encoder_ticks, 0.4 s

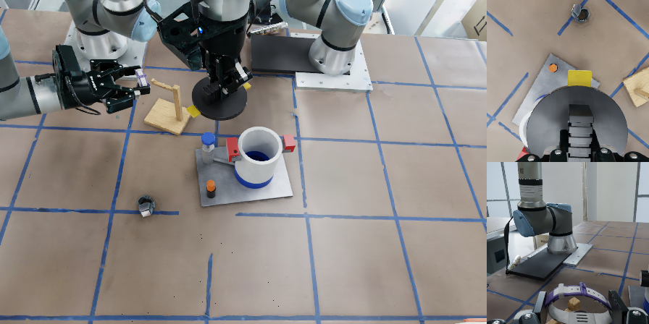R joints 66 -81 118 -52 -51 -169, 311 -179 209, -43 88 -19, 90 43 -3, 60. L joints -117 -98 -82 -89 90 23, 432 -2 329, 0 0 -100, -77 -64 0, 21. Camera 861 -7 811, -49 8 -87, 1 100 9
2804,1132,3388,1457,1470,121,60,713,928,1110,1033,3074,2308,21

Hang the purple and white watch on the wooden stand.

2621,1055,3583,1345,1350,71,20,713,928,1110,1033,3074,2308,0
